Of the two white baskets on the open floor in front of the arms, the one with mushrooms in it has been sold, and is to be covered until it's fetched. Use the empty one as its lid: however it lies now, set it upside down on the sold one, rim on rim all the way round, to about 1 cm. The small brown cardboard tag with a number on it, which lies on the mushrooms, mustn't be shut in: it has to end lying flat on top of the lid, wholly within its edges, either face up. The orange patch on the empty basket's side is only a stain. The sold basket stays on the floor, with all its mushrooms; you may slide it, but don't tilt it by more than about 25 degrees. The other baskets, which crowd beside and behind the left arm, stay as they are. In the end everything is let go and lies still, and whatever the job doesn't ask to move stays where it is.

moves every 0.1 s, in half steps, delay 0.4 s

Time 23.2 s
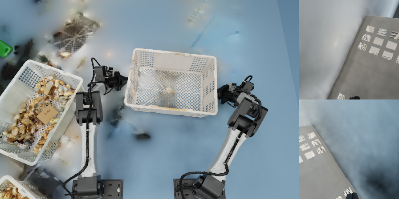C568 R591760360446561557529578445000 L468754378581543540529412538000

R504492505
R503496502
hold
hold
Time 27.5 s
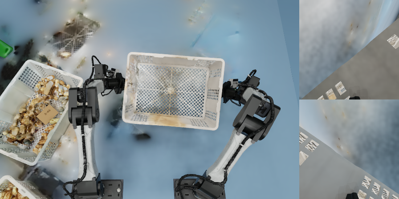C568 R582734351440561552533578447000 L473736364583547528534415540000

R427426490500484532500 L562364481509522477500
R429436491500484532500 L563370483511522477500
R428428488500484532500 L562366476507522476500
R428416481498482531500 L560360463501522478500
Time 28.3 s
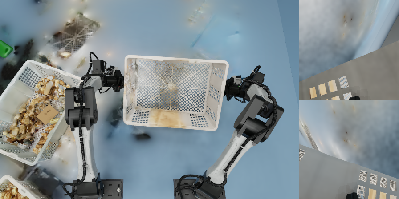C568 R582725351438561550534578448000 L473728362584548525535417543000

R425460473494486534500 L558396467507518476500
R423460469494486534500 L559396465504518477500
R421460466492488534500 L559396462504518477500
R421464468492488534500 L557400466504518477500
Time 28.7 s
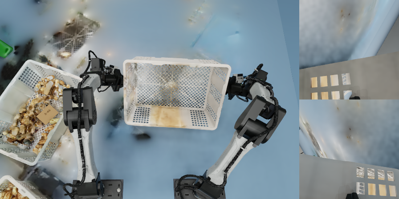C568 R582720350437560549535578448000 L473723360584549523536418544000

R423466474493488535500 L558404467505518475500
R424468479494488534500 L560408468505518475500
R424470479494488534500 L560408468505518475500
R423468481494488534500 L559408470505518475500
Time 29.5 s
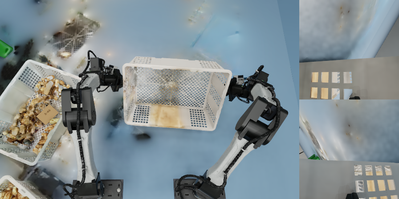C568 R582719347437560548534578447000 L473721359584549522536418545000

R424468484494488534500 L561410471505518475500
R425474477494488534500 L563410467507518476500
R426480471494488531500 L567410465509518477500
R428482461495488532500 L568410451509518477500
R427482455495488532500 L570410443506518478500
R429480452497488529500 L565410436508518479500
R431478451500488528500 L561414434508518479500
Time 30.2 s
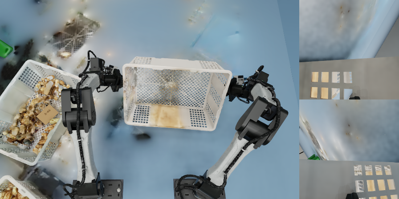C568 R582719347437560548534578447000 L473721358584549522536418545000

R431472448500488528500 L558416432509518477500
R429472447500488528500 L556418431509518477500
R430474446497488529500 L553422432509518477500
R431474448497488529500 L554424434509518477500
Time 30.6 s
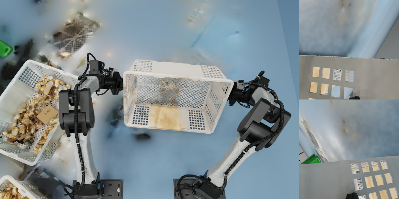C568 R582721341437561548533577445000 L473719353584550522536419545000

R431476455497490529500 L554426443509518477500
R431478460495490529500 L553428448509518477500
R432478463495490529500 L553430452509518477500
R432480465495490529500 L552430454509516477500
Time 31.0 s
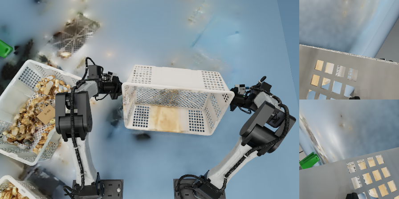C568 R582720335437561548533578446000 L472718347584550522536419546000

R432480465494492531500 L552430454507516476500
R432480465494492531500 L552432454506516478500
R432480465494492531500 L552432454506516478500
R432480470494492531500 L552432458506516478500
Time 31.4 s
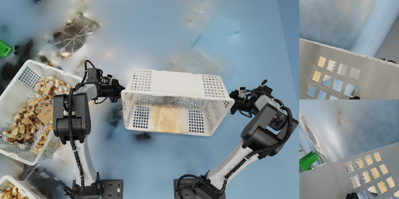C568 R582719331437561548534578447000 L472718342584550522537419545000

R433480475494492531500 L553432464506518478500
R433480480494492531500 L553432468507518476500
R435480481494490531500 L554432471507518476500
R435480481494492531500 L554430471509516477500
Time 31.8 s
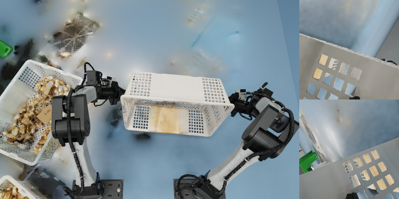C568 R581719328437561548534578447000 L472718339584550522537419545000

R435480481494492531500 L554430471507516476500
R434480482494492531500 L554432471507516476500
R434480482494492531500 L555432469506516478500
R435480481491492532500 L554432471506516478500
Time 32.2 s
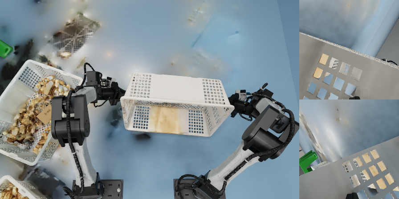C568 R581719327437561548534578447000 L472718339584550522537419545000

R445484484494494527500 L545442475504514481500
R456486488495494520500 L535454479505512484500
R466490492495496516500 L527464486503508488500
R478494494497496510500 L519474490502506492500
R488498497497498505500 L510486494500504496500
R497502501497498501500 L503496499500500500500
R511500497497502501500 L489496503501498498500
R524500491497506501500 L475496507501494498500
R526512492494508503500 L474506508485494498500
R526526492488508505500 L476518509468492495500
R525538493483510506500 L478528506455492495500
R522550494479510509500 L483538490444494493500
R516566488475510511500 L485538482438494492500
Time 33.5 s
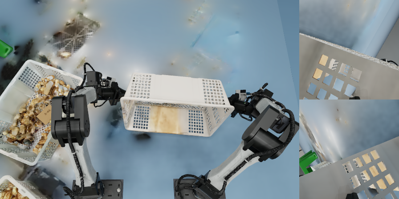C568 R582719327437561549534578447000 L471718340583550523537418544000

R514576483471510513500 L485538478433492491500
R514578480470510515500 L485534475433492491500
R517574482471510513500 L485532475431492492500
R514572480470510515500 L485532475429490491500
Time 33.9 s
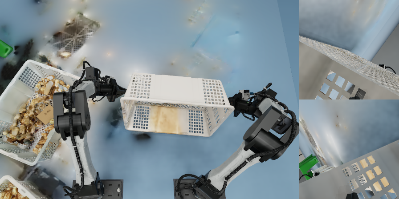C568 R585720328440562550533577445000 L468722344584552518535425556000

R509570477469510514500 L486530473428490493500
R502560476473508514500 L490518466440492493500
R496538475476504514500 L496492463454494496500
R491518476480504514500 L501470462465494496500
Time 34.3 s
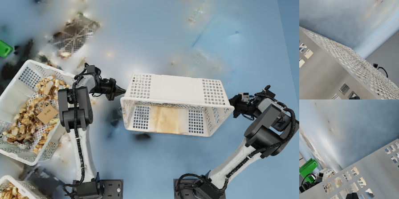C568 R588726328440564548529573439000 L467729346585552507532439572000

R489504480481502512500 L503456471476496498500
R485496478483502513500 L504446477480496498500
R486498480484502512500 L503448479482496499500
R491498483488502509500 L503450483485496498500
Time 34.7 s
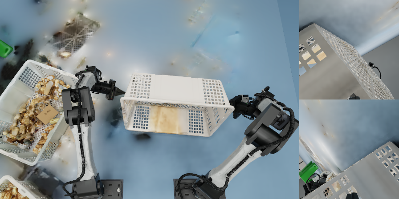C568 R589729328440566546527570434000 L466733345586551499529453583000

R494498487489502507500 L502450485487496499500
R494498487490502506500 L502450485488496500500
R494498487490502506500 L502452485489498498500
R494498487490502506500 L501452487489498498500
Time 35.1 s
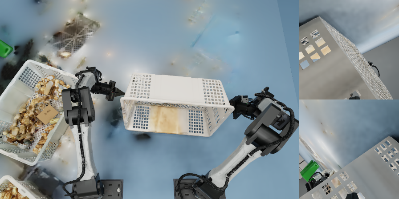C568 R588729326439566544525569432000 L466732344586551497528457586000

R495500488492500507500 L501458491493498500500
R496500491494500503500 L502470492494498499500
L501486494
L500500496
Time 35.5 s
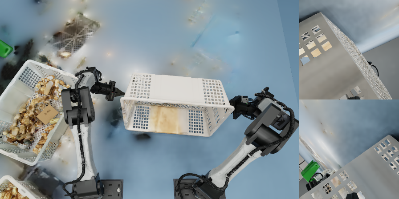C568 R588729326439566543524568431000 L466730343586551496528459587000

L500508496
L501508498
L501508498
L501508498
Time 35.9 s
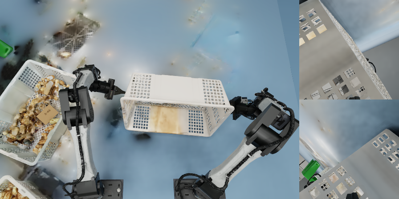C568 R587728325437566541523566428000 L466725342586551496527461588000

L501508498
L500506500
L500506500
L500506500
L500506500
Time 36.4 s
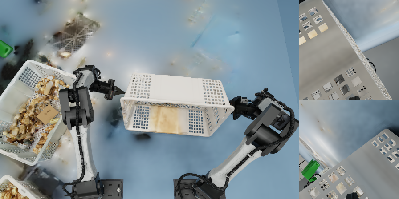C568 R587728325437566541523566428000 L466725342586550496527461588000

L500506500
L500506500
L500506500
L500504500
L500506500
L500506500
R488504514502494501500 L515506497504502500500
R475506523503486499500 L528506495506504501500
R463506525502484501500 L537502496506506501500
R448516514498482503500 L542488503511508502500
R439524502493484508500 L543480506511510502500
R445526496493486508500 L538476506511510502500
R453528494493488508500 L530474508511508502500
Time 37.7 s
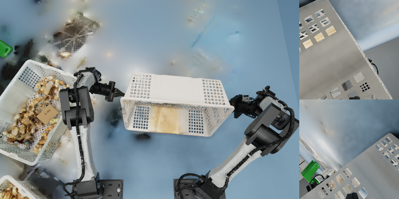C568 R589727328439567543525567431000 L467728340586550494527463589000

R457528494494488506500 L525474510509506501500
R445522484490490517500 L535466507507506495500
R433518475487490527500 L547460502506506490500
R422512471485490533500 L561454498505508484500
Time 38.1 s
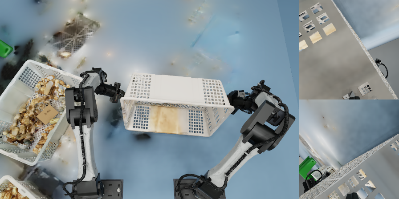C568 R584726330437567540529568433000 L472729338586550491531463588000

R410508471484490539500 L576448493504510481500
R414502473485492538500 L573444494505510480500
R416498477488492537500 L571438497503508479500
R419482481490492538500 L572428495502508476500
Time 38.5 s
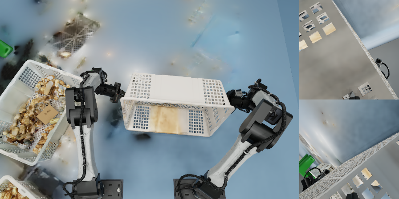C568 R581726331435567537531567433000 L473729338586550491531463587000

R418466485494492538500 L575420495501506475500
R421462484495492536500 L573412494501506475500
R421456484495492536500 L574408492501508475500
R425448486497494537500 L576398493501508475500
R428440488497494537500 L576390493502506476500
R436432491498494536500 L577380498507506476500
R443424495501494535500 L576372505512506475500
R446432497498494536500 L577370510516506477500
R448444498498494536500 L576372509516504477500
